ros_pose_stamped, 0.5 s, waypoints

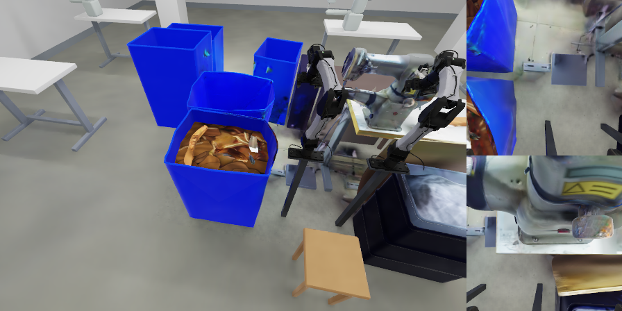R 278 -275 314, 50 0 -87, 1 -100 1, 92. L 265 287 303, 46 1 -89, 6 -100 1, 92. Camera -918 494 951, 65 13 -74, 19 -98 -1
right_pose: {position: {x: 0.2778, y: -0.2755, z: 0.3139}, orientation: {x: 0.967, y: 0.006, z: 0.256, w: 0.001}}
right_gripper: {position: 0.0920}
left_pose: {position: {x: 0.2650, y: 0.2870, z: 0.3028}, orientation: {x: -0.971, y: -0.029, z: -0.238, w: 0.000}}
left_gripper: {position: 0.0920}

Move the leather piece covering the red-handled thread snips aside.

left_pose: {position: {x: 0.1847, y: 0.4007, z: 0.3063}, orientation: {x: -0.904, y: -0.328, z: -0.256, w: 0.101}}
